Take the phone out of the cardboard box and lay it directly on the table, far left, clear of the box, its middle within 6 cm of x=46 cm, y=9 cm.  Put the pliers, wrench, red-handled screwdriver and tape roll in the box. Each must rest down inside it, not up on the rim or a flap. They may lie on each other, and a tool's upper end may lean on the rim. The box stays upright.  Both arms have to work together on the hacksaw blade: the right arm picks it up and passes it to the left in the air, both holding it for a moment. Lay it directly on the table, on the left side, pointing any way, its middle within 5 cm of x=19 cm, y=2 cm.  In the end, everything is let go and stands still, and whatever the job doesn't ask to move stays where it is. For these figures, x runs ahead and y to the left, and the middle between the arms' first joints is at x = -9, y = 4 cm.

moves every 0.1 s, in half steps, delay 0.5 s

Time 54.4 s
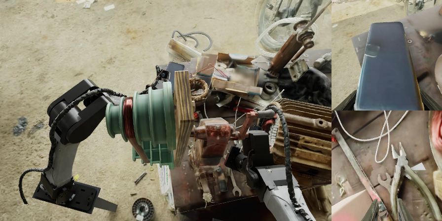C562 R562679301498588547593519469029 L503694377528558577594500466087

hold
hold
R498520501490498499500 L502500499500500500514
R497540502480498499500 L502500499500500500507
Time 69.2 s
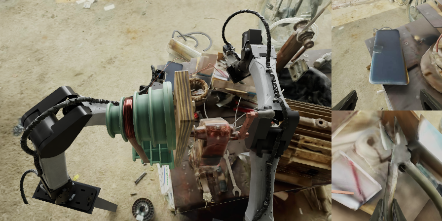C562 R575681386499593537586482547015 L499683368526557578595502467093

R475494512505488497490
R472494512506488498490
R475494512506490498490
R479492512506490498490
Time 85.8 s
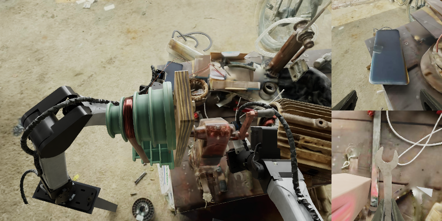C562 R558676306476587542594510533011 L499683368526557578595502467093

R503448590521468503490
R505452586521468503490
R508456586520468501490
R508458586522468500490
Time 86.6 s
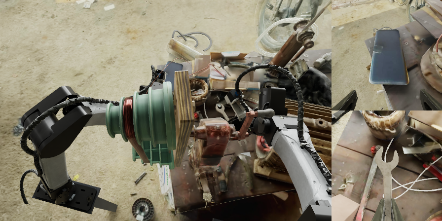C562 R560667331466583544584506554011 L499683368526557578595502467093

R514462582522472497490
R511468563519478499490
R511470560519478497490
R512472562518478495490
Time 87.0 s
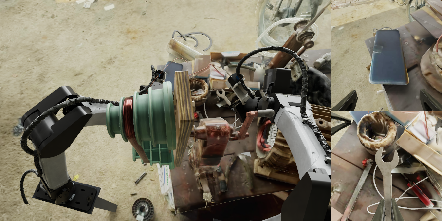C562 R562663343463581545577500564011 L499683368526557578595502467093

R520468583523476494490
R516474564519480497490
R517476561520482494490
R518478565520480491490
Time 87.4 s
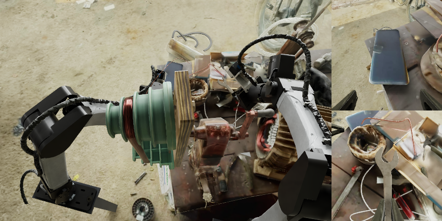C562 R565660353461580546571493570011 L499683368526557578595502467093

R520474583524480489490
R519480567520482491490
R524490564517488486490
R529494568517490482490
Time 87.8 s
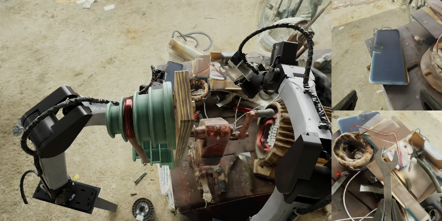C562 R568658365462578549565485575011 L499683368526557578595502467093

R536496582519492475490
R531498564517494479490
R521508563515498473490
R511512570514498467490
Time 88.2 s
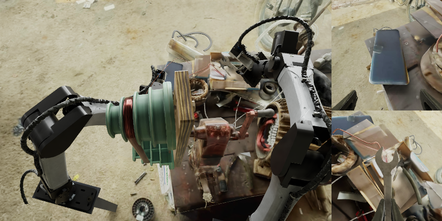C562 R571657376463576553558474578011 L499683368526557578595502467093

R509504564514500471490
R487526549507496478490
R474548532499494484490
R479542529499494488490
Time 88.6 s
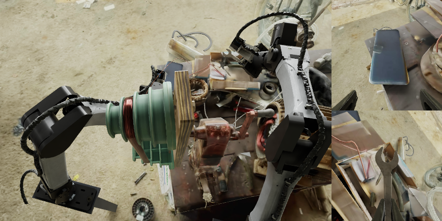C562 R575658387470576557553463577011 L499683368526557578595502467093

R486550522497496492490
R495546513498496497490
R500538514499498498490
R500534514
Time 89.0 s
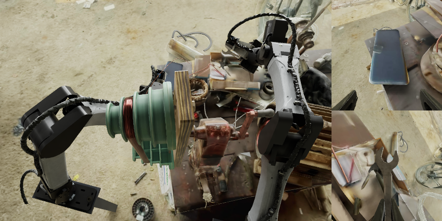C562 R575663395479578559547455576011 L499683368526557578595502467093

R498526516502498499490
R498520516
R500518517504496499490
R498514518
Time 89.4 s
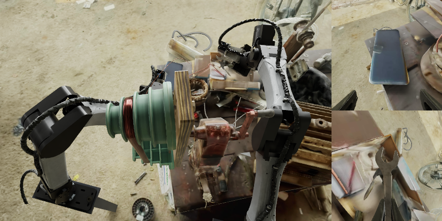C562 R573672396480582554545458579011 L499683368526557578595502467093

R498512518506496501490
R498508518506496501490
R498504518506496501490
R497502517506496501490
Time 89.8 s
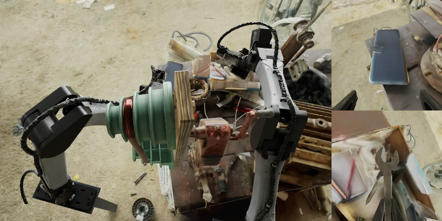C562 R573677396481583552545461580011 L499683368526557578595502467093

R498500511506496501490
R497498509
R497498509
R497498509
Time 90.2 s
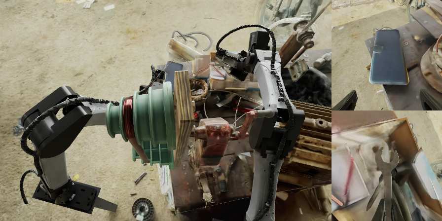C562 R573680397481584551545461580011 L499683368526557578595502467093

R497498509
R497496509
R497498507
R497498507
R498500504
hold
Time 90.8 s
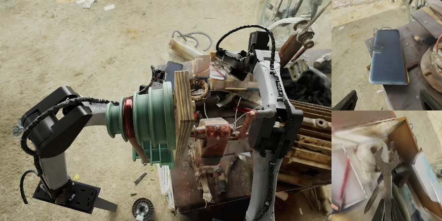C562 R573681397481584551545461581011 L499683368526557578595502467093

hold
R501504497
R501506497
R501506497
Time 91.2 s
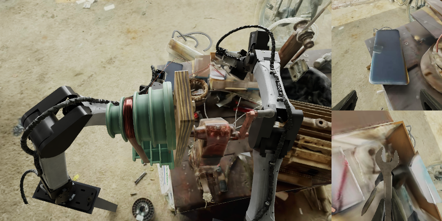C562 R573680398480582553544459580011 L499683368526557578595502467093

R501506497
R501504497
R501504497
hold
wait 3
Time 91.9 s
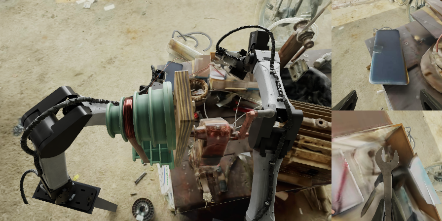C562 R573680399479582553544459580011 L499683368526557578595502467093

hold
R499498498500500500514
R499500498500500500514
R500498500500500500512
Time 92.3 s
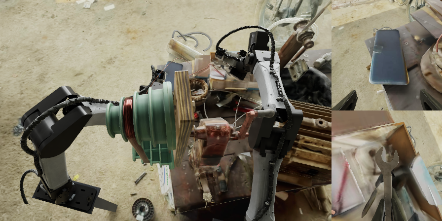C562 R573681398479582553544460580011 L499683368526557578595502467093

R500494500
R501494502
R501494502
R500480500
R499468498504500499500
R495442496509500499500
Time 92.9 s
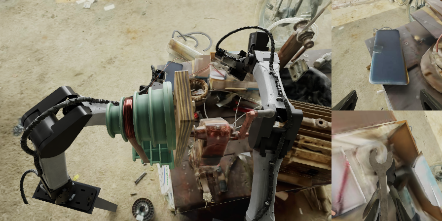C562 R572681398479583552544460581024 L499683368526557578595502467093

R494418492512498499500
R485390474511486502500
R473366460513472505500
R495382438506476501500
R520416426497484495500
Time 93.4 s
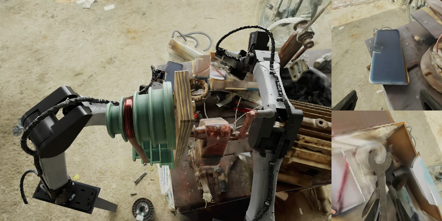C562 R572681398479583552544460581024 L499683368526557578595502467093

R546450421489494491500
R554474413482498488500
R548484403479500483500
R535480402479500480500
